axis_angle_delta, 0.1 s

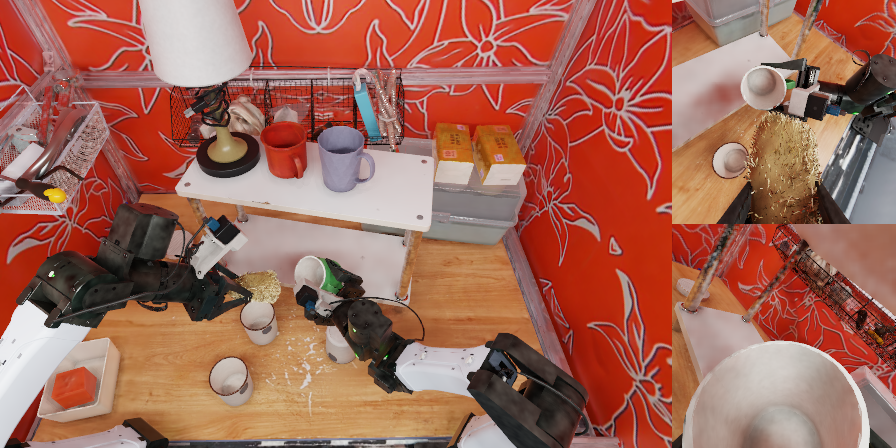R 308 -18 198, 85 52 -5, 42 -63 65, 74. L 204 106 329, 31 -66 -68, -79 -58 21, 40. Camera -126 -55 882, 64 0 -76, -1 -100 -1

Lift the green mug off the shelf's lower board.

right position: -2.8 -1.4 2.9; rotation: -0.38 -0.87 -0.32 9.6; gripper: 6.3
left position: 0.0 0.0 0.0; gripper: 3.0
